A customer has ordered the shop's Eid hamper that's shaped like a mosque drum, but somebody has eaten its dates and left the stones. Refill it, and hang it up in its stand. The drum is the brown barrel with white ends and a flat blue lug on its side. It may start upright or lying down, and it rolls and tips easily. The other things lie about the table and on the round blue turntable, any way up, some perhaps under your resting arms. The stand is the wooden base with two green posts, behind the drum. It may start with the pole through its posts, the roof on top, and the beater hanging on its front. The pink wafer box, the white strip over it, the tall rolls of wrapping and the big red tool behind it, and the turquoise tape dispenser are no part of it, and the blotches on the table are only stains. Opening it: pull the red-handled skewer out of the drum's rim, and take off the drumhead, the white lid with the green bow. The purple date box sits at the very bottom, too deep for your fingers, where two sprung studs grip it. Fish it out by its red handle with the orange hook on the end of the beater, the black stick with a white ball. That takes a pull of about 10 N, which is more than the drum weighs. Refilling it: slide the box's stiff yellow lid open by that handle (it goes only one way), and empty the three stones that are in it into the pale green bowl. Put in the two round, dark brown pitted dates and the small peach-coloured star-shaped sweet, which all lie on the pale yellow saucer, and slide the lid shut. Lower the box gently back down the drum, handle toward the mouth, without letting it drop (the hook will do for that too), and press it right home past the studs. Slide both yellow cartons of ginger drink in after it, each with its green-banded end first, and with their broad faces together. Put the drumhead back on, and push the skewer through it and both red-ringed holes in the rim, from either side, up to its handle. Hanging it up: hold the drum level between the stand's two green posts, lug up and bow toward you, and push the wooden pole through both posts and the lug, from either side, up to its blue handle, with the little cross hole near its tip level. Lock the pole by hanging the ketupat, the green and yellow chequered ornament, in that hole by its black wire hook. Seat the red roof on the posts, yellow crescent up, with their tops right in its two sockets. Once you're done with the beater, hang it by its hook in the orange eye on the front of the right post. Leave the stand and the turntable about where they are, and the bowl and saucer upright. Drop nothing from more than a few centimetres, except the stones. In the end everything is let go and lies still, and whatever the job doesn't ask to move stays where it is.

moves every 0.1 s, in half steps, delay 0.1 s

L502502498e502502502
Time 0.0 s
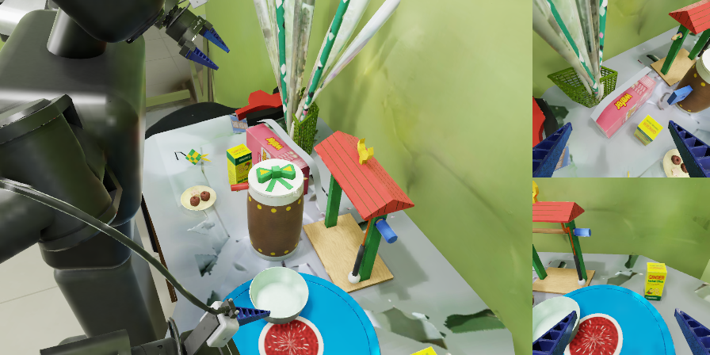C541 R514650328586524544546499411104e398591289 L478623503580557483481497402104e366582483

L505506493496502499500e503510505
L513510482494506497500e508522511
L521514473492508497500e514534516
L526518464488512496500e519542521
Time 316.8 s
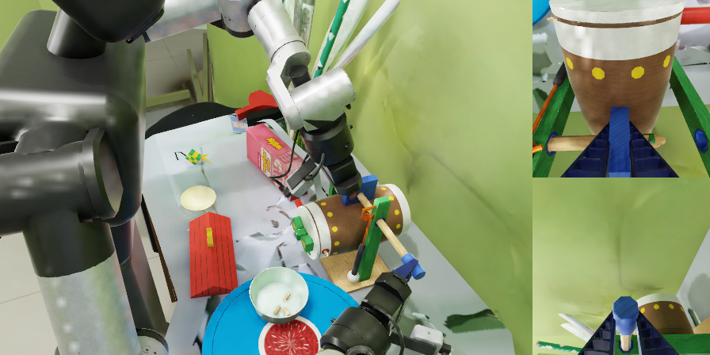C541 R574657369571500570500600499021e463640309 L551660414531595511468500595018e492569455

R497502508
R497502508
R497502508
R497502508
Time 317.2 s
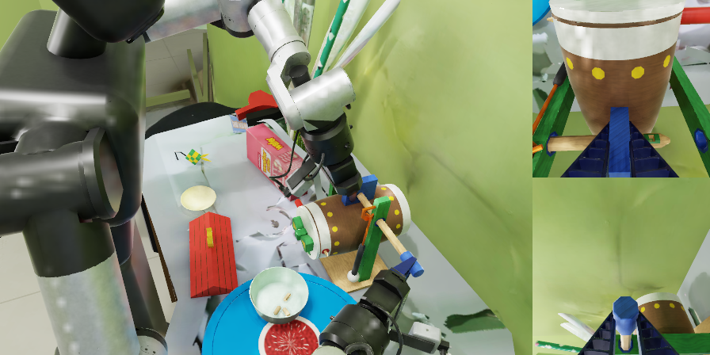C541 R574657370571500570500600499021e463640309 L551660414531595511468500595018e492569455

R497502508
R495502507
R495502507
R496504510
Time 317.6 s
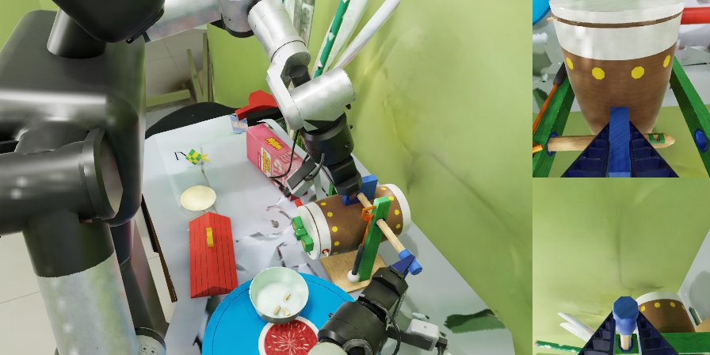C541 R574657371571500570500600499021e462641309 L551660414531595511468500595018e492569455

R496504510
R497502508
R497502508
R497502508
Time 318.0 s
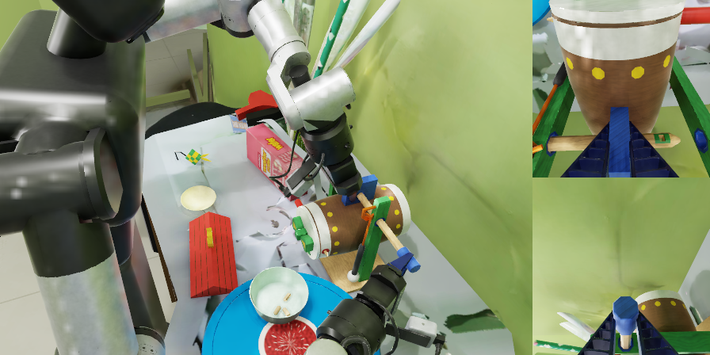C541 R573657373571500570500600499021e462641310 L551660414531595511468500595018e492569455

R497502508
R497502508
R497502506
R497502504
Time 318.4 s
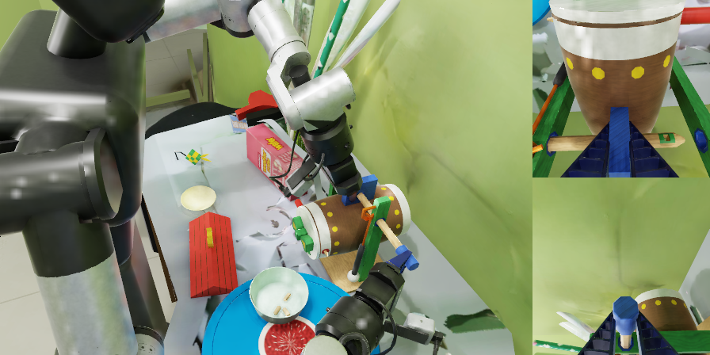C541 R573657374571500570500600499021e462641310 L551660414531595511468500595018e492569455

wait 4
R497502506 L500498498
R494502511 L502496498500498498490
R494502515
R496500515
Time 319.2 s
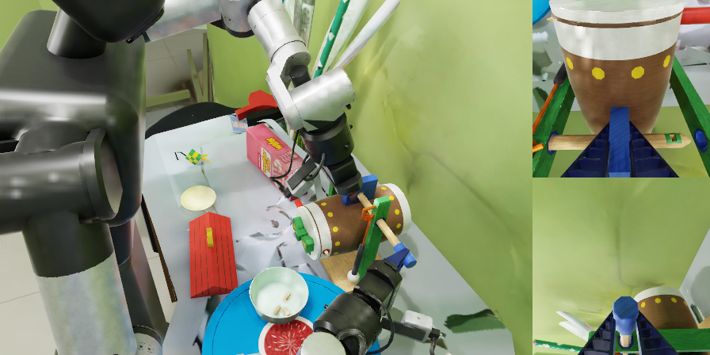C541 R572657375571500570500600499021e461641310 L551660414531594511467500594018e492569455

R496500515
R496500515502502500490
R494502515
R494500515
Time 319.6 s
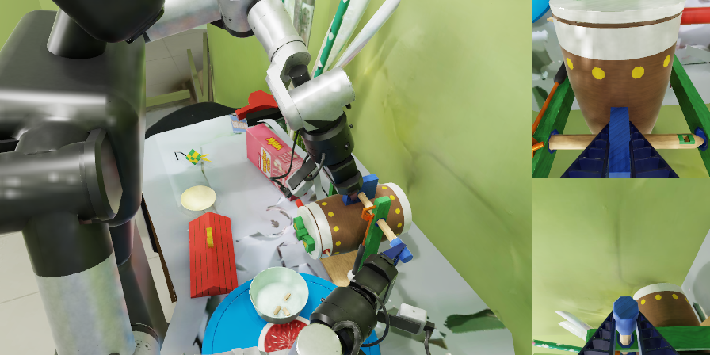C541 R571657379572500570500600500021e460642311 L551660414532594511467500594018e492569455

R496500514
R496500515
R493500521
R490500523
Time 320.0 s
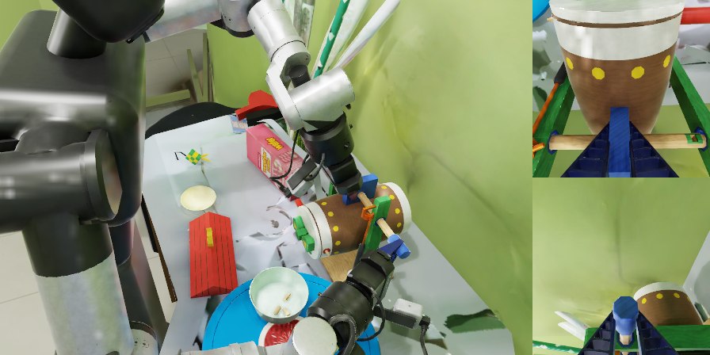C541 R570657381573500569500600500021e459643313 L551660414531594512467500594018e492569455

R490500523
R491500519
R491502519
R494500515
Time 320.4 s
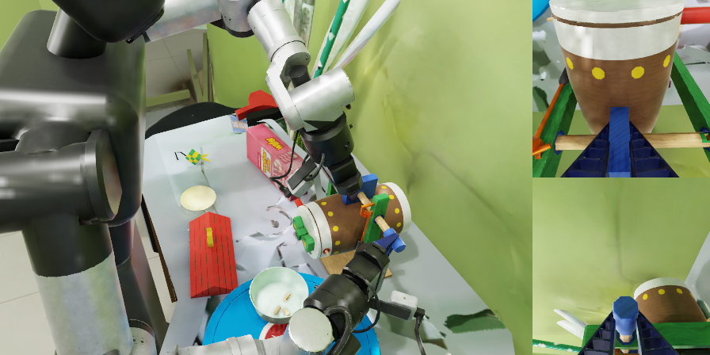C541 R569657384572500569500600500022e458643313 L551660415531594512467499594018e492569455

R494500515
R494500513
R496502512
R496502512
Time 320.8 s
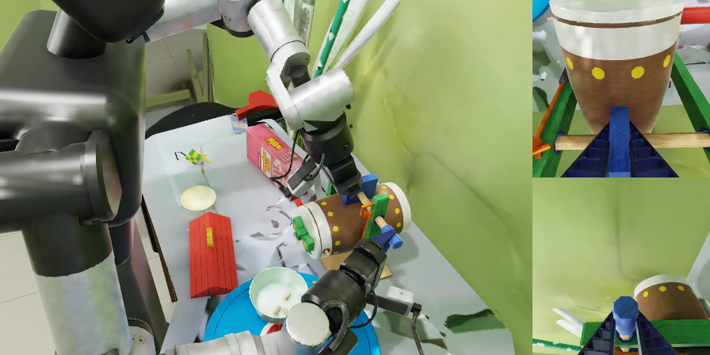C541 R568657386572500569500600500022e458644314 L551660414531594512467499594018e492569455

R496500510
R494500511
R494500511
R496502510
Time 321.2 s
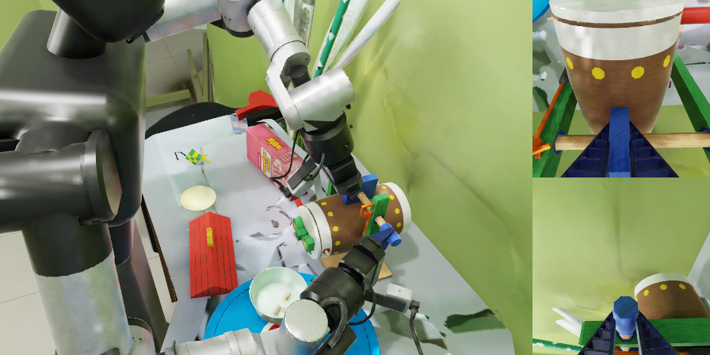C541 R568657388572500569500600500022e458644314 L551660414531594512467500594018e492569455

R497502508
R496502510
R494502511
R494502511
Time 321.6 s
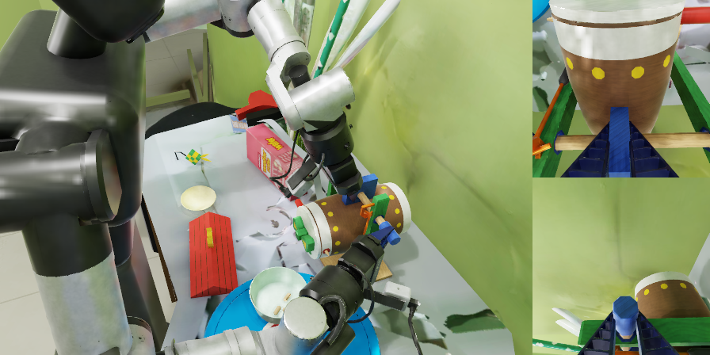C541 R568657389572500569500600500022e458644315 L551660414531594512467500594018e492569455

R494502511
R494502509
R494502509 Le502510502
R497502508 Le502510502
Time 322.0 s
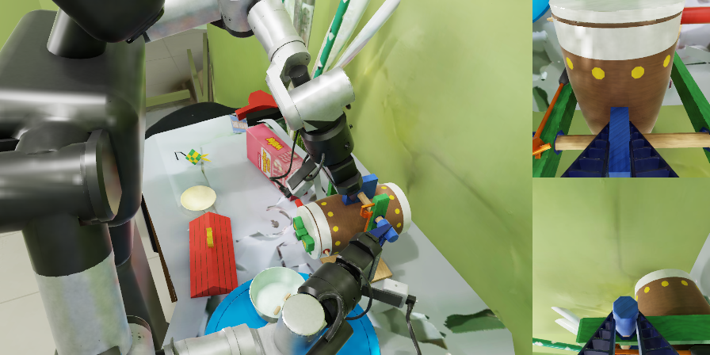C541 R567657390572500569500600500022e457644315 L551660414531594511467500594018e492569455

R497502506
hold
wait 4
R497500506 L500502502
R497500508
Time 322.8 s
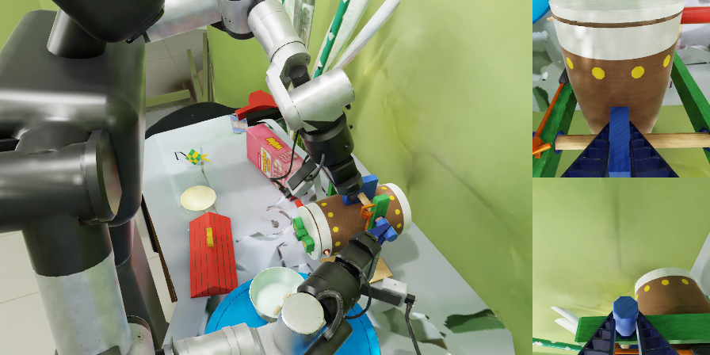C541 R567657391572500569500600500022e457644316 L551660414532594511467500594018e493570455

R497500508
R499498506 L502504502
R499498506 L502504502
R497498506 L500504502
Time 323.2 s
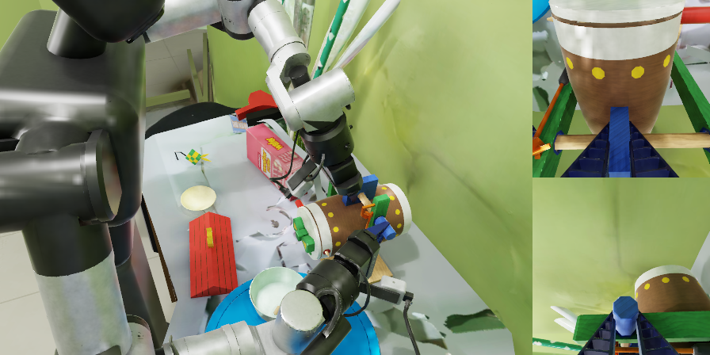C541 R567657392572500569500600500022e457644316 L551660414532594511467500594018e493570455

R497498506
R497498506
R497498506
R497498506
R497498506
R497498506
R497498506
R497498506
R500498500 L499504504
R501498492 L499506506502498502490
R504496488 L499506508
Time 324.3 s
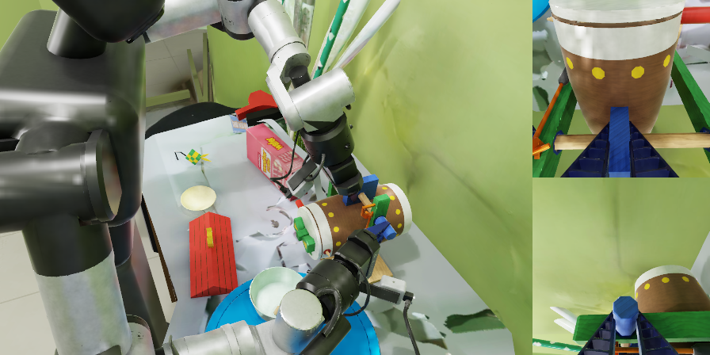C541 R567657392572500569499600500022e457644316 L551660414532594511467500594018e493570456

R509496483500498498490 L498506510
R511496480 L496506512
R514496476 L498506512
R512496478 L496506512
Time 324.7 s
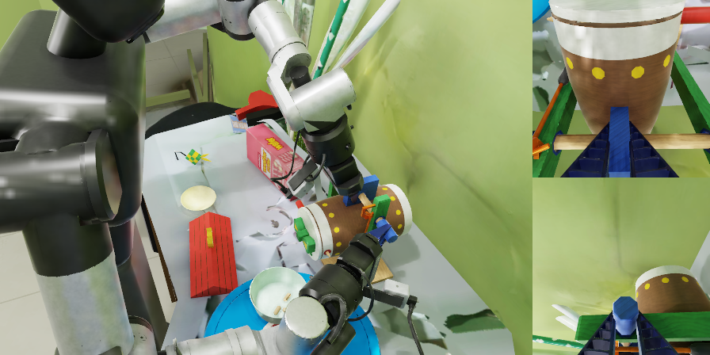C541 R567657390571500571500600501022e458644315 L552660414531594511467500594018e493570455

R512496478498500500490 L496506512
R514496478 L496506512
R514494478 L496506512
R511496480 L496506512
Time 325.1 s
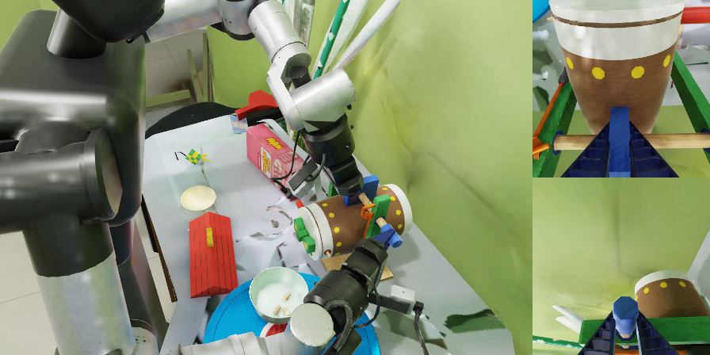C541 R568657387570501571499600500022e459643313 L552660414532594511467500594018e493570455

R514494478500500498490 L496504510
R507494491 L499504508
R504494501 L499502506
R501494508 L499502506
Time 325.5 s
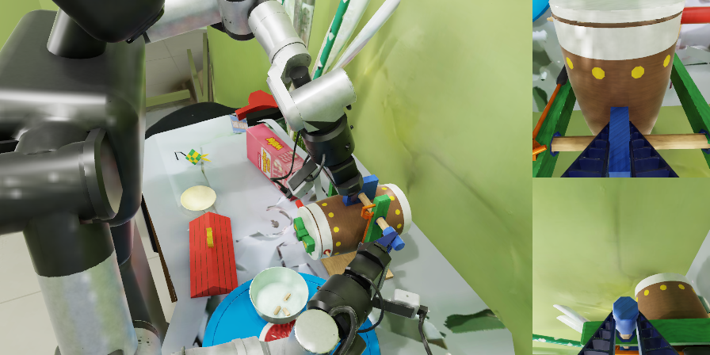C541 R569657385570500572500600500022e460643313 L552661414531594511466500594018e493570456

R500496510 L497502504
R498494512
R496494514
R496494514
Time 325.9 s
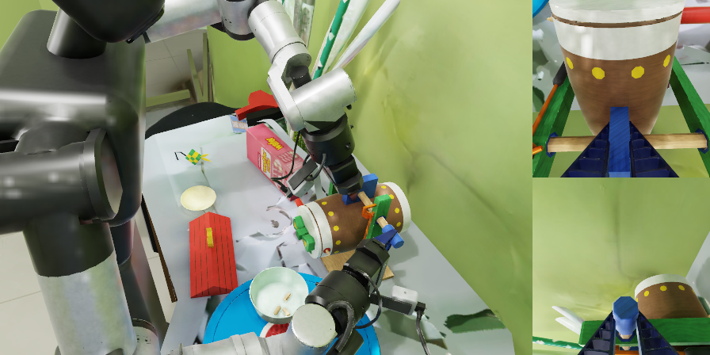C541 R569657387571501571500600499022e460643314 L551661415531594512466499594018e493570456

R496494514
R496494512
R496494512
R496494512
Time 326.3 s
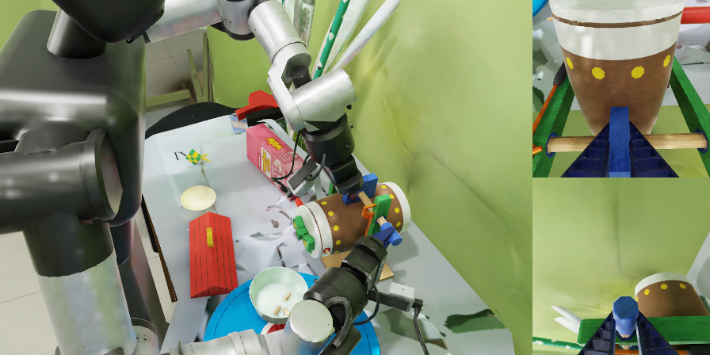C541 R568657388571501571500600499022e460643314 L551661415531594512466499594018e493570456

R496494512
R496494512
R494494511
R494494513
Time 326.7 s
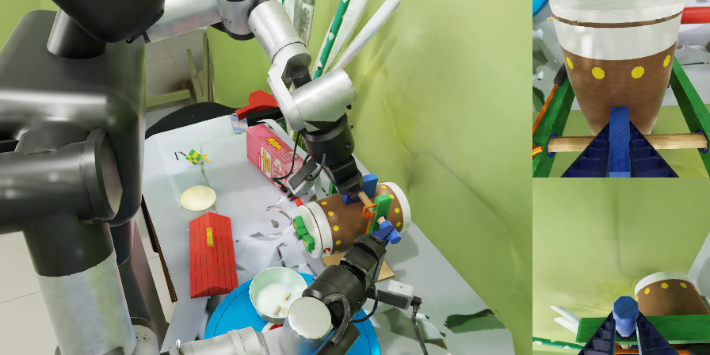C541 R568657389571501571500600499021e459643315 L551661415531594512466499594018e493570456

R494494513
R494494515
R494494515
R491494517
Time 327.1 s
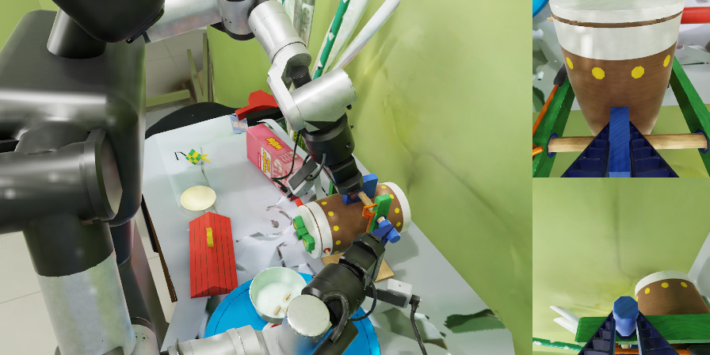C541 R568657390571501570500600499021e459644315 L551661415531594512466499594018e493570456

R491494517
R491494517
R494494515
R494494513
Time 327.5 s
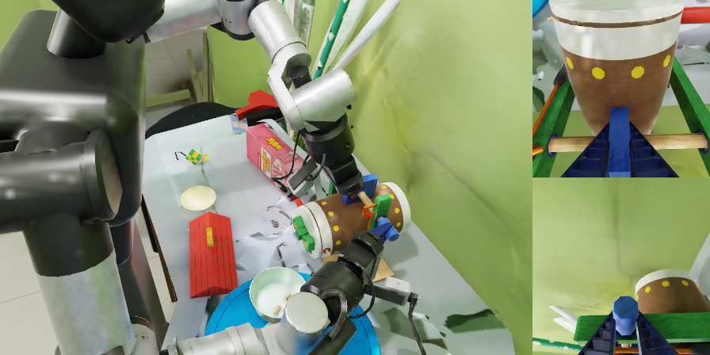C541 R568657391571501570500600499021e459644315 L551661415531594512466499594018e493570456

R494494511
R494494511
R494494509
R494494509
R494494509
R494494509
R494494509
R494494509502498500535 L500502500500500502535
R494494509502498500535 L500502500500500502535
R499494504500498498528 L501500504500498500528
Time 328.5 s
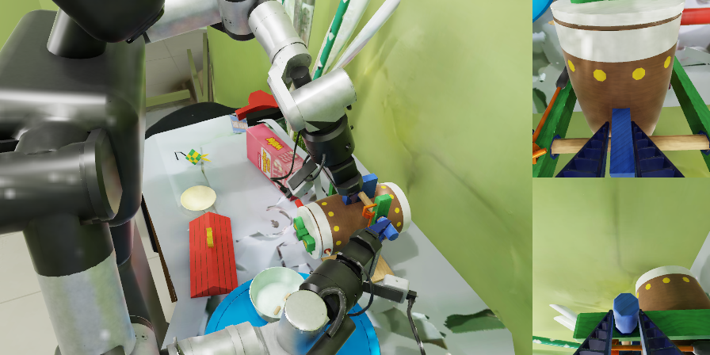C541 R567657392571501571499600500028e459644315 L551661415530595512466499594025e493570455

R503496496500500498509 L503500509500498500508
R505496495 L503500509
R505498495 L502498511
R505498495 L502498511
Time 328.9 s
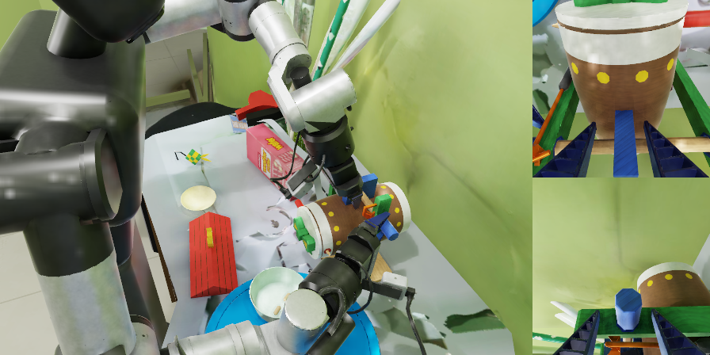C541 R566657394570500572500600500055e459644315 L551661414530595511467500594052e493570455

R498494486 L500488510
R492492474 L499478508
R489490468 L499472508
R489490470 L497472506
R490490472 L497474508
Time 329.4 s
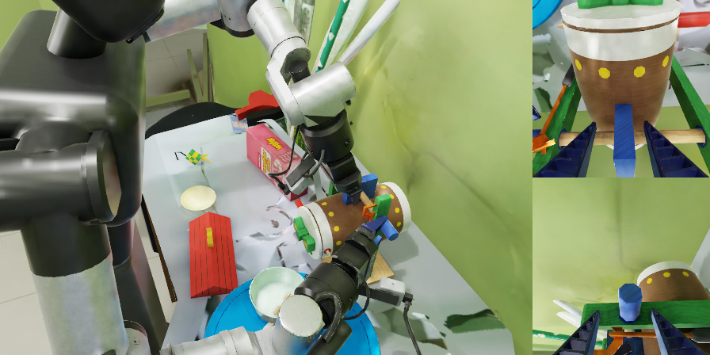C541 R564656390570500572500600500055e456643313 L550658414530595511467500594052e492568456

R490490472 L499472506
R489488470 L499472508
R489490470 L497472506
R489490470 L497472508
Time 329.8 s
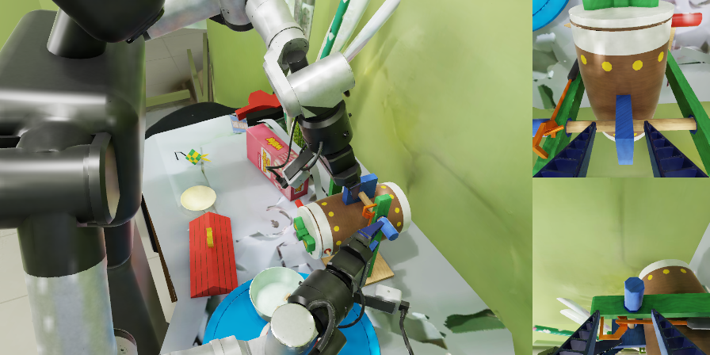C541 R561654385570500572500600500055e453642309 L549653413530595511467500594053e492565457

R490490472 L499474508
R490490472 L499474508
R488490474 L497474506
R490490474 L499474506
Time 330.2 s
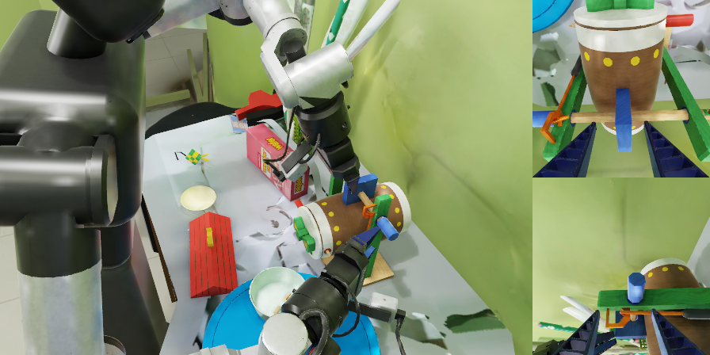C541 R558653381570500572500600500055e450642307 L547649413530595511467500594053e491563457

R492490476 L499476508
R494490477 L499480508
R493492479 L499482508
R497494483 L501484508
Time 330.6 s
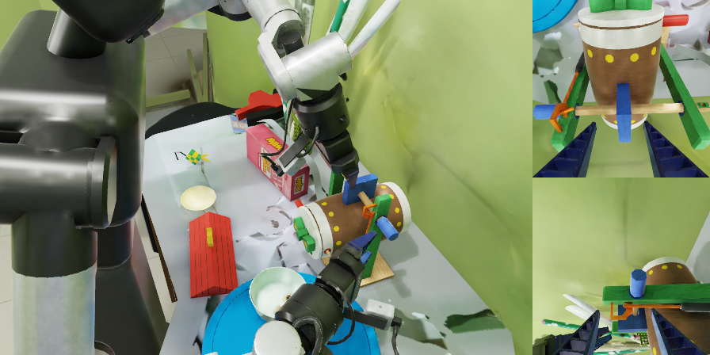C541 R555652377570500572500600500055e446640304 L546645412530595511467500594053e490561457

R496494485 L501484508
R496492485 L501486508
R497492483 L501486508
R498494486 L501486508
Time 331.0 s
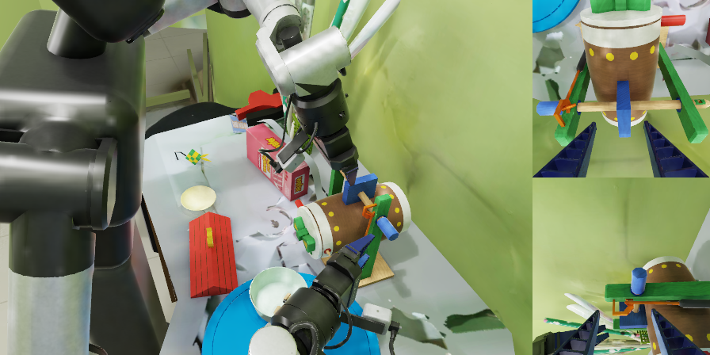C541 R554651375570500572500600500055e445640303 L546643412530595511467500594053e490559458

R498494486 L503486509
R498494488 L503488509
R500494488 L503488509
R500494488 L501490508
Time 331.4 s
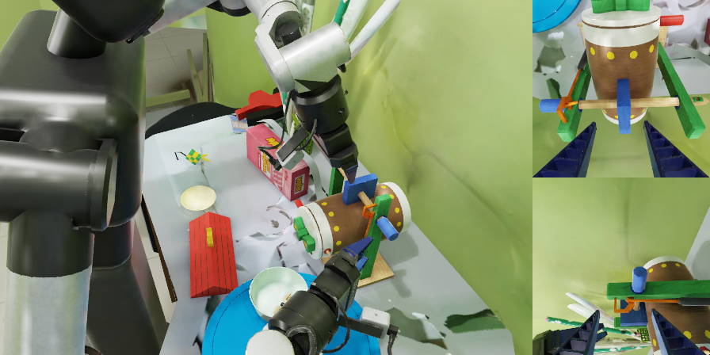C541 R553651373570500572500600500055e443639302 L545641412530595511467500594053e489559458

R500494488 L501490508
R500494490 L503490509
R500494490 L503490509
R500494490 L502490511
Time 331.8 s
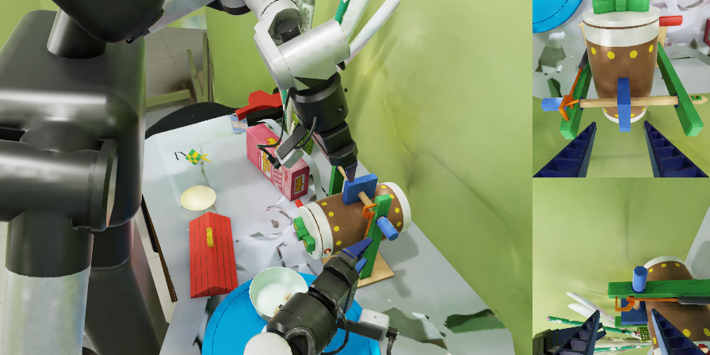C541 R552650372570500572500600500055e443639302 L545640412530595511467500594053e489558458

R500496490 L502490511
R500496490 L503490509
R500494488 L501490508
R500494488 L501490508
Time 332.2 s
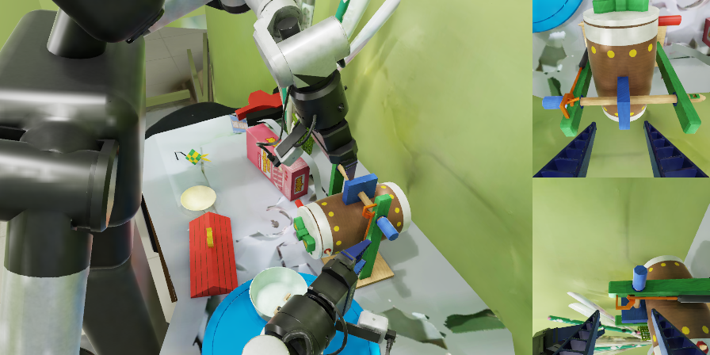C541 R552650371570500572500600500055e442639301 L545639412530595511467500594053e489557458

R500494490 L503490509
R499494492 L503492509
R501496492 L503494509
R503496494 L502494511
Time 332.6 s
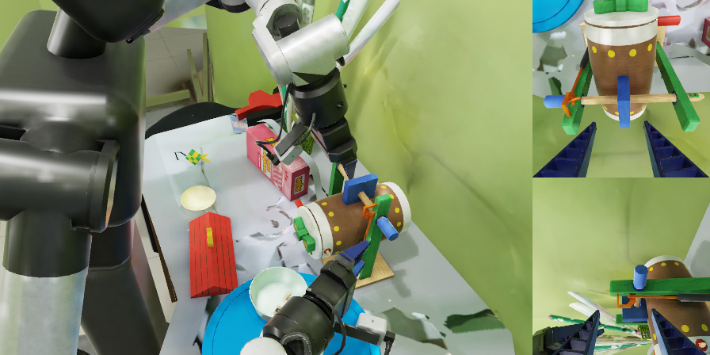C541 R551650370570500572500600500055e441638301 L544638411530595511467500594053e489557458

R505496495 L504494511
R505498495 L505496509
R505498495 L503496509
R503496494 L503496509
R503496494 L503496509
R503496494 L503496509
R505496495 L503496509
R505496495 L503496509
R505498495 L503496507
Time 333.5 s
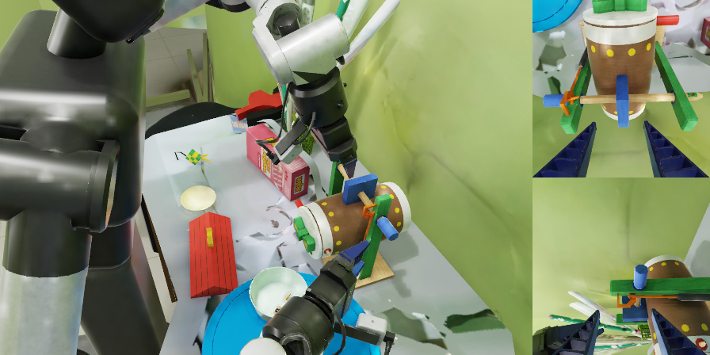C541 R551650370570500572500600500055e441638301 L544638412530595511466500594053e489557458

R505496495 L503498505
R505496495
R503496494
R503496494
R505496495
R505496495
R505496495
R503496494
R503496494
R503498496
R503498496
R503498496
R503498496
R503498496
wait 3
L495494505495510491494
L492490513491522482494
